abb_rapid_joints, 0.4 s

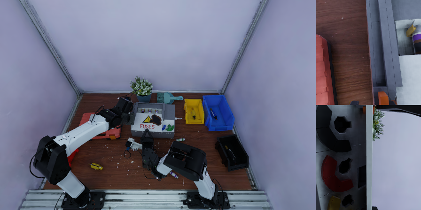R joints 64 116 40 77 59 -91, 311 1 137, 100 9 1, -1 -1 100, 4. L joints -33 97 77 -35 -15 -20, 389 107 161, 61 -9 -79, -14 -99 0, 27. Camera -117 -69 877, 64 1 -77, 0 -100 -1
T_ROB_R: MoveAbsJ [64.2,115.5,39.9,77.2,58.6,-91.1], vmax, fine, tool0;
T_ROB_R: g_MoveTo 4.1;
T_ROB_L: MoveAbsJ [-32.6,96.7,76.8,-35.4,-14.6,-20.0], vmax, fine, tool0;
T_ROB_L: g_MoveTo 26.6;

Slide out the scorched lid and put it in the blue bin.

T_ROB_R: MoveAbsJ [67.6,112.6,37.1,76.0,61.3,-89.8], vmax, fine, tool0;
T_ROB_R: g_MoveTo 0.0;
T_ROB_L: g_MoveTo 26.3;
